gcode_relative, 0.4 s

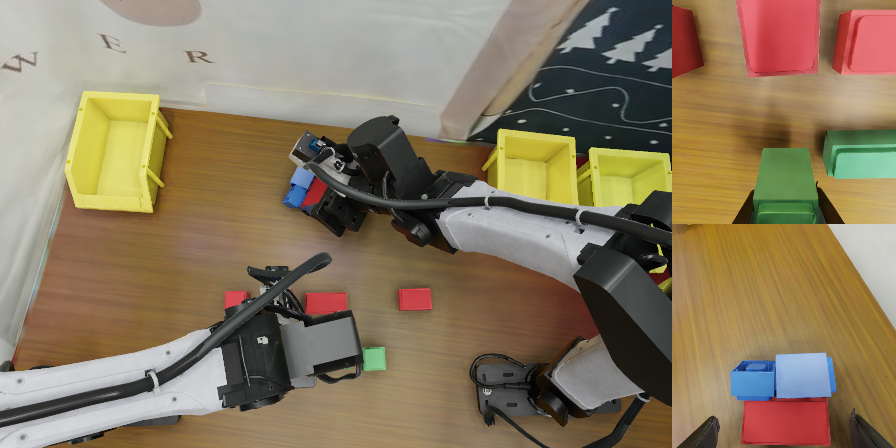R 298 7 48, 33 62 -71, 88 -48 -1, 78. L 46 65 57, -2 -1 -100, -1 -100 1, 31. Camera 49 -2 728, 27 -2 -96, -2 -100 1

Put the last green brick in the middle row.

T1 G91 G1 X1.1 Y0.8 Z-12.3 A0.0 B0.0 C0.0 S77.5
T2 G91 G1 X-0.3 Y0.7 Z-10.4 A0.8 B-0.8 C-0.1 S0.0
